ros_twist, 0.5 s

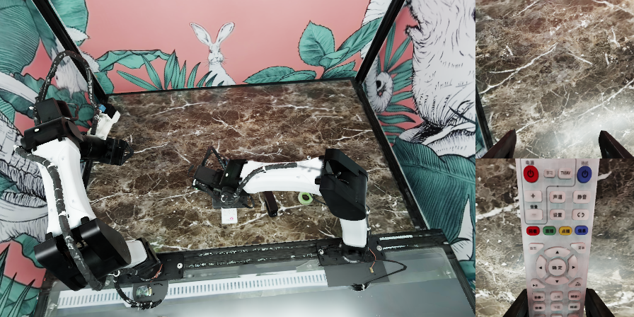R 177 55 60, 23 7 -97, 0 -100 -7, 48. L 283 355 235, 48 -21 -85, -36 -93 3, 76. Camera -155 38 853, 52 -3 -85, -8 -100 -2

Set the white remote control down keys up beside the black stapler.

right_twist: {linear: {x: -0.002, y: 0.000, z: -0.037}, angular: {x: 0.00, y: 0.00, z: 0.01}}
right_gripper: {position: 0.005}
left_twist: {linear: {x: 0.000, y: 0.000, z: 0.000}, angular: {x: 0.00, y: -0.01, z: 0.00}}
left_gripper: {position: 0.076}
